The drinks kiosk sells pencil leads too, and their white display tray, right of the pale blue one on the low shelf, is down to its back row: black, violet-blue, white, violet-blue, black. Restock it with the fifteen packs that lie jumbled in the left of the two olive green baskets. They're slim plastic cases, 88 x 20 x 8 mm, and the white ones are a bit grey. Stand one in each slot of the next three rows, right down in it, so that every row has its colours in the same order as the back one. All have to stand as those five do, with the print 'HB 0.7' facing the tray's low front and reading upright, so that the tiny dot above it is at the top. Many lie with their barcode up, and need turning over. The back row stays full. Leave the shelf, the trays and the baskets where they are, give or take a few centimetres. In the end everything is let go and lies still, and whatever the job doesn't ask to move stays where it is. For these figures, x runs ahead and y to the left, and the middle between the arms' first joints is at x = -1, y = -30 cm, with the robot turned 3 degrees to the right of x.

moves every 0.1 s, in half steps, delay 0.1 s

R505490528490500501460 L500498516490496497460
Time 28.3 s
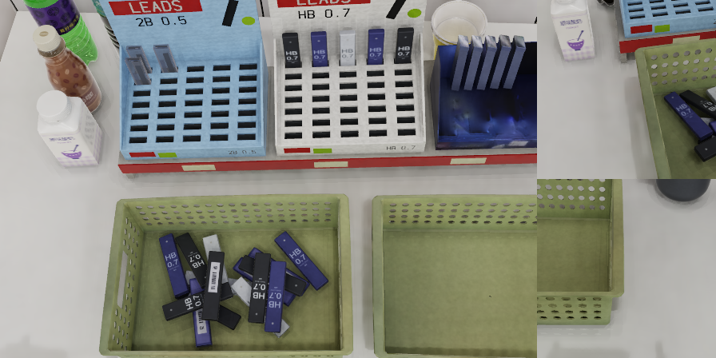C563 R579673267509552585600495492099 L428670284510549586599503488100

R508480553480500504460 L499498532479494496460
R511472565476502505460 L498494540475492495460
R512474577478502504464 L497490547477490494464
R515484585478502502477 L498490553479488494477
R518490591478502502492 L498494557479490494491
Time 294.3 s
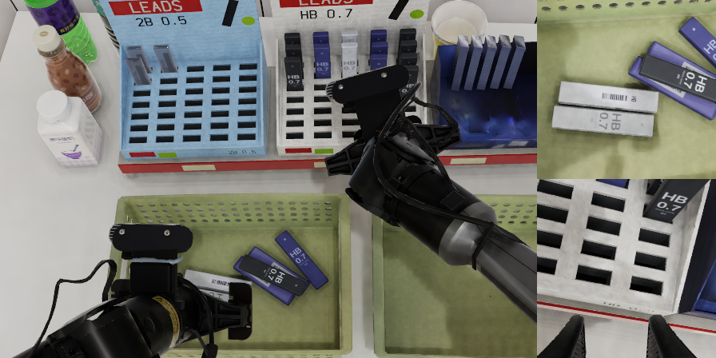C563 R520687352510579560597479512025 L465688306515588545599489488098

R540502423460474506500 L497518510503504506500
R538500418461470510500 L497520510503504506500
R527494411463466514500 L499520510
R519492410468462517500 L499520510500504504500
R509484411472460523500 L499518510501504506500
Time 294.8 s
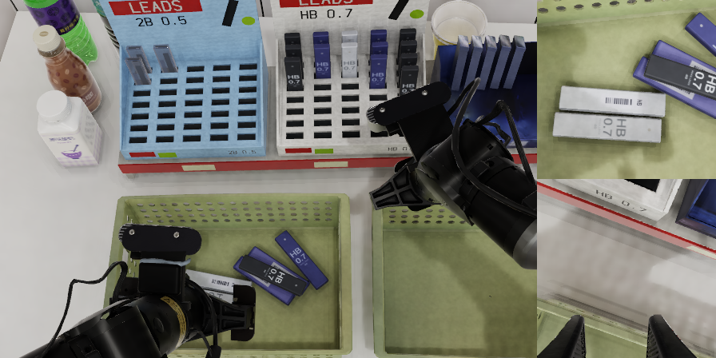C563 R529688337496592540594489533025 L465692308514588545599492486098

R501480411477460527500 L499518510501504506500
R493472414483460530500 L497520508501504506500
R487468417487460534500 L497520508500504504500
R484460423494460535500 L497518506500506504500
R480456426500462536500 L497516506500506504500
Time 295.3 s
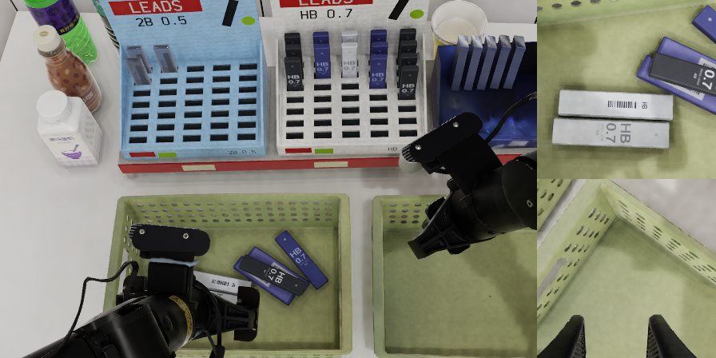C563 R530684322471593524582510557025 L465696309512588545598495483098

R477450430506462538500 L497516506500504504500
R473448434508464539500 L497516506500504504500
R472444441514466541500 L497516506
R472440445518468540500 L497514506500504504500
R475436450522470540500 L496514504
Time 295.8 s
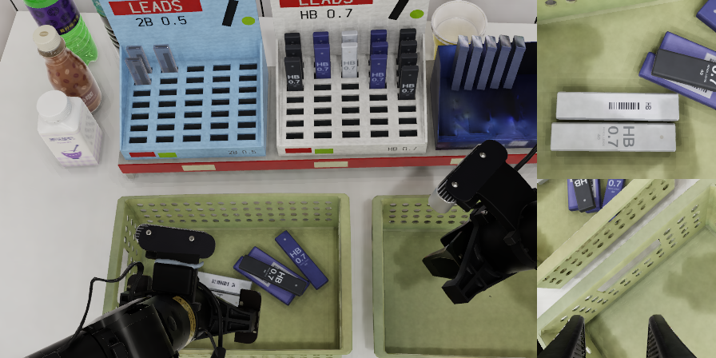C563 R527675310445581519562524575025 L465700310512589545598497480098

R475432454526472539500 L496512504500504504500
R477430456530476539500 L496512504
R477430458532478539500 L496512504500504504500
R483448472523484528500 L496508502
R485452475521488524500 L496506502
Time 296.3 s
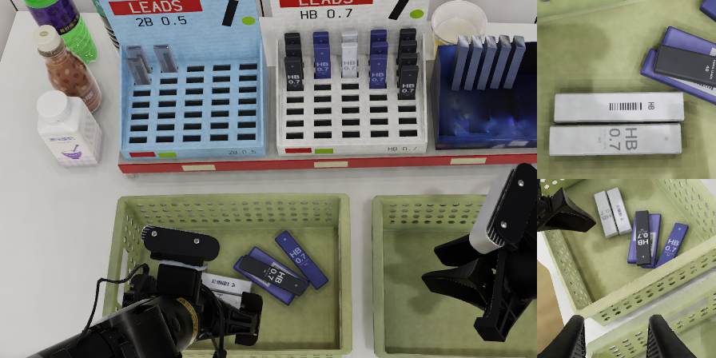C563 R524663303425562523544521587025 L464702310511589544597499478098

R488454477520490522500 L496506502
R490454477523490524500 L496506502
R490462481518492518500 L496504502
R490466483516492516500 L496502504
R492468485514494515500 L496504504
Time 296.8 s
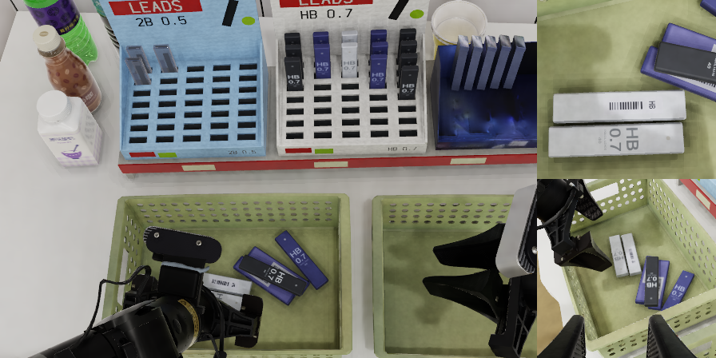C563 R523657300418550527538514591025 L464703310511589544597500477098

R494468485514494515500 L496504502500500502500
R494468485514494515500 L496504502
R492468485514494515500 L496502500
R492468483514494515500 L498502500
R492472485511494511500
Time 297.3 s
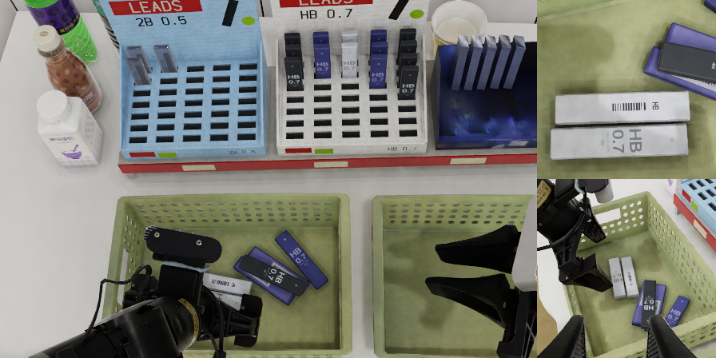C563 R523653299414542530536508593025 L464704310510589544597501476098

R495478486507496509500
R495484488503496508500
R495486490503496506500
R493486491503496506500
R493488491501496506500
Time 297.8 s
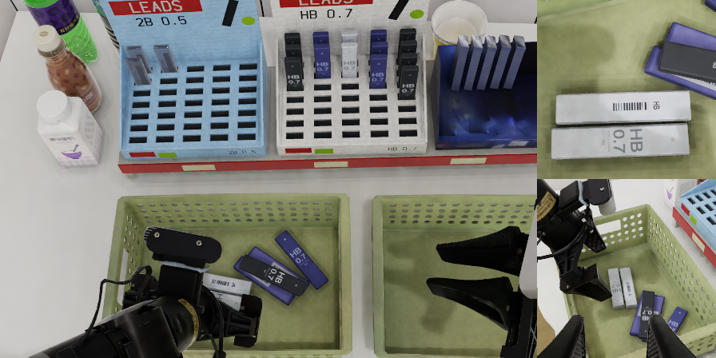C563 R523652299413539531535506593025 L464704310510589544597501476098

R495490490501496506500
R497494492
R498496496
hold
hold
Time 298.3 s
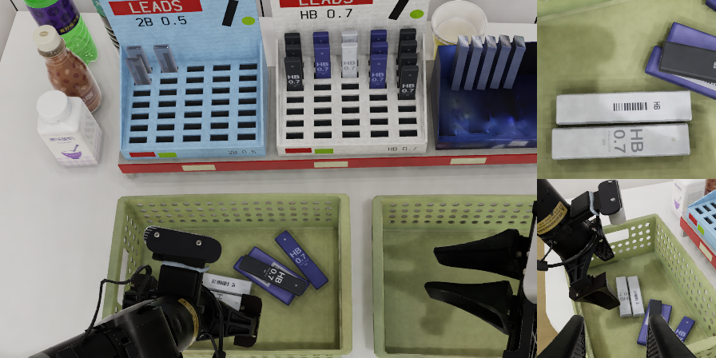C563 R522650297412537529533506594025 L464704311510589544597501476098

hold
L500518522
L500532540
L501536546
L502534536
L503530526
L502528518
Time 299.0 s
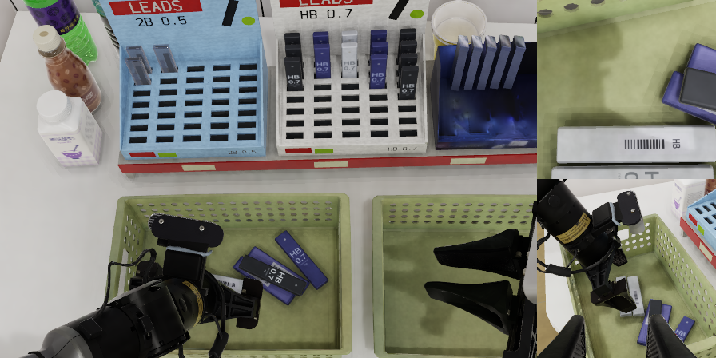C563 R522650297412537529533506594025 L463711317509589544597501478098

L501518510
L501514506
L500514502
L500516500
L500512500
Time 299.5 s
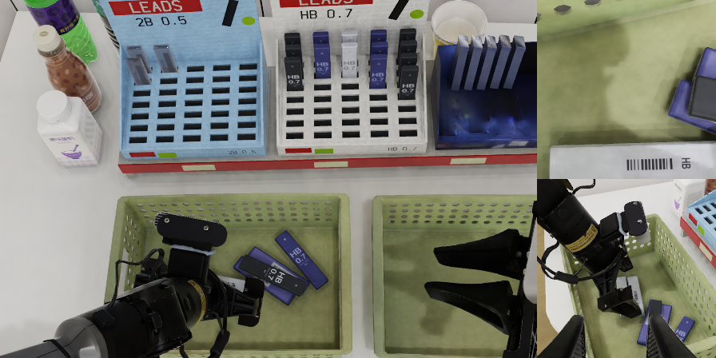C563 R522650297412537529533506594025 L463715319510589544597501476098

L502510500
L502512500
L502512498
L502510498
L502506500
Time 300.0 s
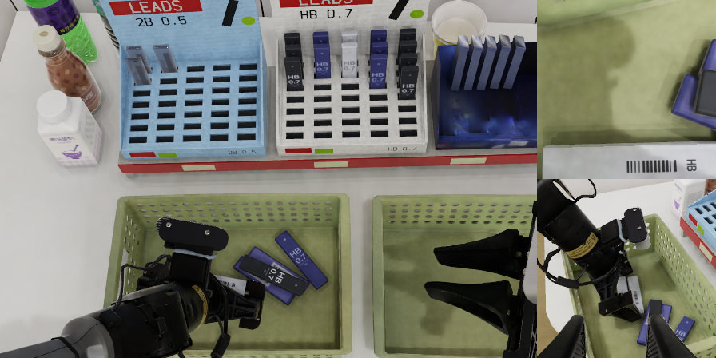C563 R522650297412537529533506594025 L463717319510589544597501477098

L500502500
hold
hold
hold
R496500502 L502500498500498500481
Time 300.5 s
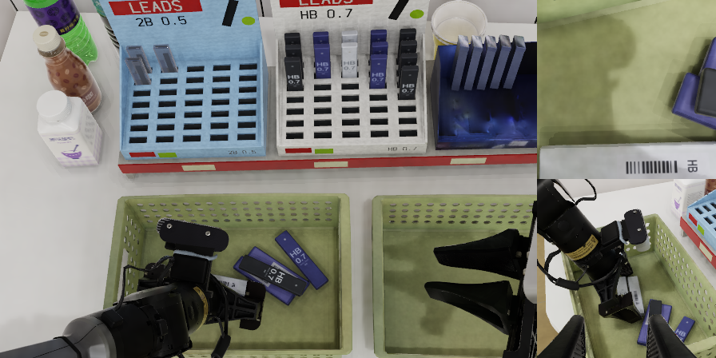C563 R522650297412537529533506594025 L463718319510589544597501477098

R492500503 L500500500500498500481
R488498505500498500500 L500500500500498500489
R485498508 L500500500500500500492
R485500508498498500500 L498486500500500502493
R485502510496498500500 L498470502500500502493
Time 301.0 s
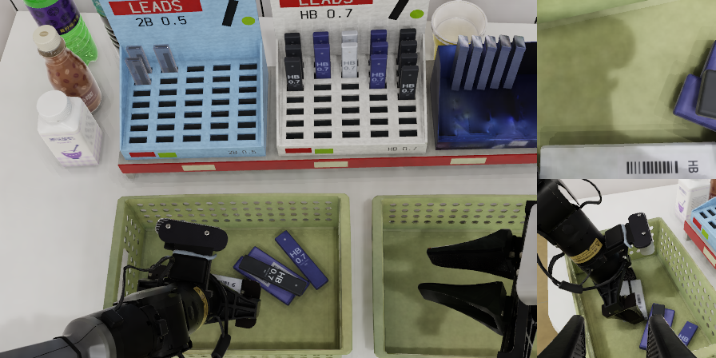C563 R521649297411536528532505595025 L463718319510589545597501478087

R485502510 L498442502
R485502508496498500500 L503418506
R489502507 L502428504
R489502507498498500500 L508440483491496491490
R487502507 L515448466482492482490
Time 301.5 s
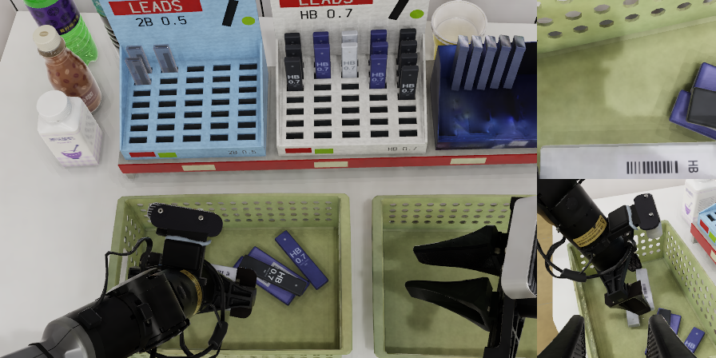C563 R518649298411537526530507595025 L463708319509589544598501478087

R483502508498498500500 L527454455475490470490
R483502510 L535460450472490465490
R483502510498498500500 L541464451474492463490
R485502508498496500500 L545462453476492460490
R485502508 L550458459477494458490
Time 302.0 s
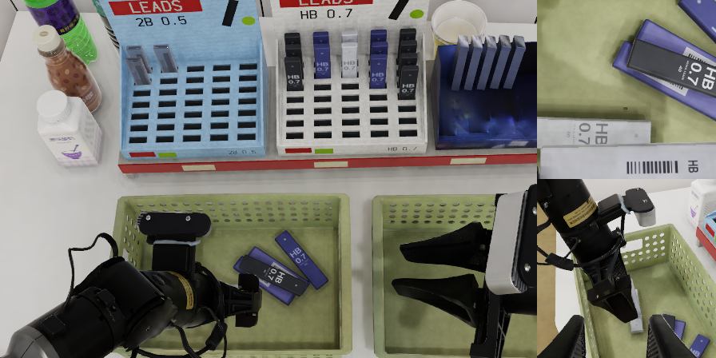C563 R515649298410537524528507596025 L468701309524593529597479487087

R485502506 L554452462479494456490
R485502506496498500500 L557444466481496454490
R485502508 L557440470483496454490
R485502508 L558432476487496453490
R487504507498498500500 L556426478489496451490
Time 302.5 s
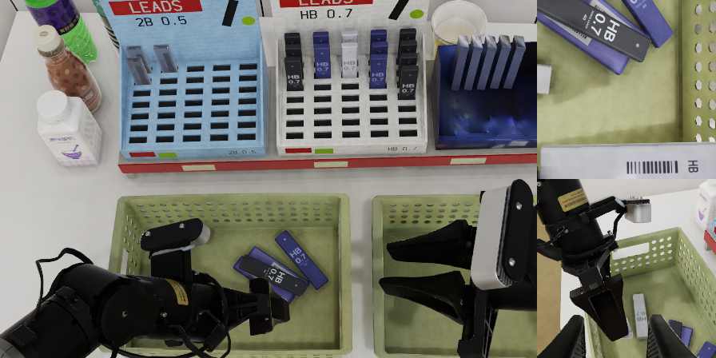C563 R512649298409537522526508596025 L478694302549586517587451497087

R486504505 L555418484493496450490
R486504505 L551414487495496450490
R486502505 L547408489497498450490
R486502505498498500500 L545404491497498450490
R488502505 L540400496499496450490
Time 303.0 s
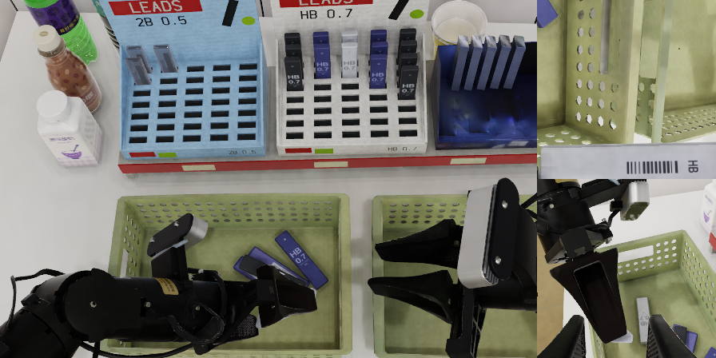C563 R510649298409536520525508596025 L488680299573567515567426505087

R488502505 L536396498501496448490
R490502505 L524422499504498463490
R492502505 L518426502505498467490
R493504507 L514430501505498469490
R493504507498498500500 L512428501505498469490
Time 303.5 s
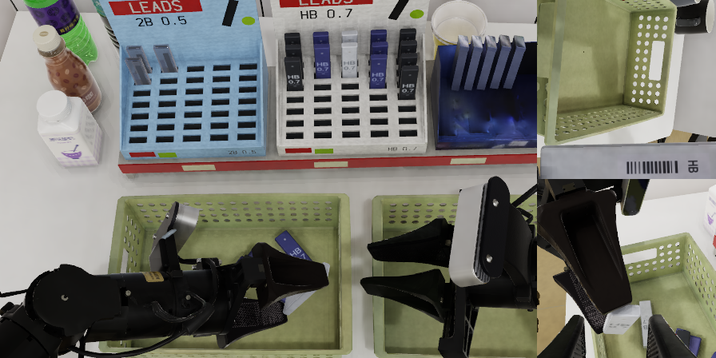C563 R508649298409536520524509597025 L494666299587546518545411509087

R495504507 L510440499505498475490
R494502505 L506448499506500479490
R494502505 L504452500506500481490
R494502503 L504454500506500481490
R494504503 L504456498506500483490
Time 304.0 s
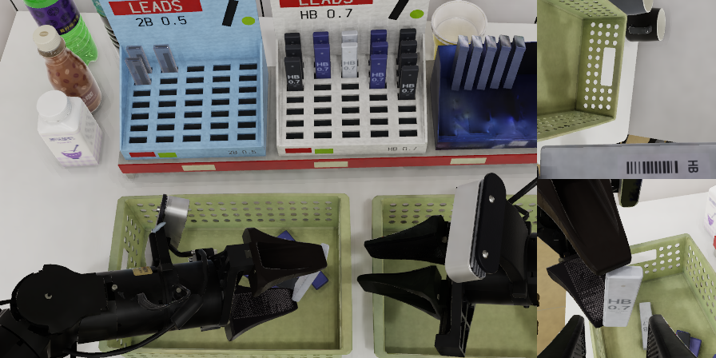C563 R508649299409536519524509597025 L495658300592534521533406509087

R494504503 L502458498506500485490
R494504503 L502462498506500485490
R494504505 L502462498506500485490
R496502504 L502464496505500487490
L502472496505502489490
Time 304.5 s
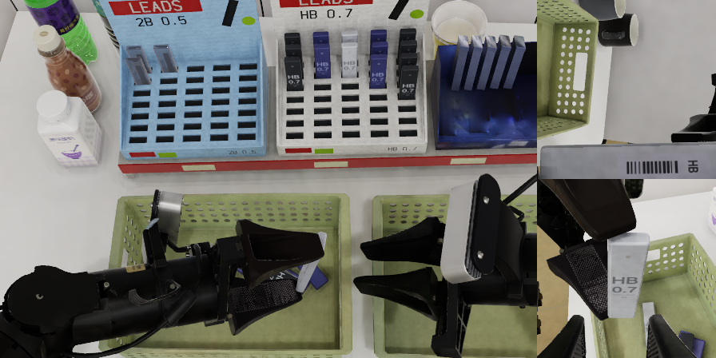C563 R507650299409536518523510597025 L495654301593527523526404509087

L502478496503502494490
L502480496503502494490
L502482496504502496490
L501482494504502496490
L502482496504502496490
L500484496504502496490
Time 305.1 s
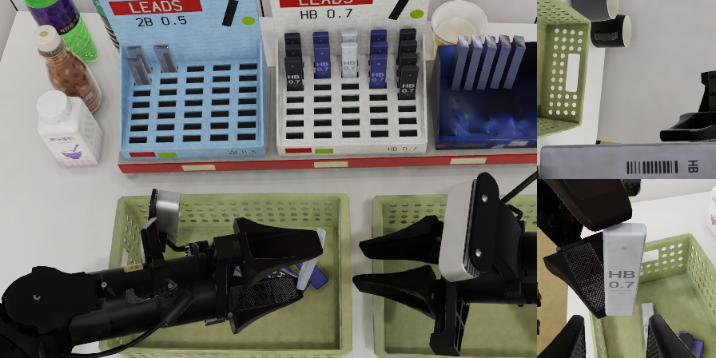C563 R507650299409536518523510597025 L495653301594525524524403508087

L500486496
L500490498
L500494500
hold
hold
